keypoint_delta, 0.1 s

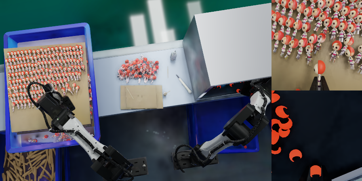R 550 1396 352, 9 89 44, 97 2 -25, 16. L -325 1255 243, -25 85 46, 86 -3 52, 5. Camera 1413, 0 97 23, 100 0 0

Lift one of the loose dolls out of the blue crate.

R501483495510495505501494507 L500500500496500498504500502
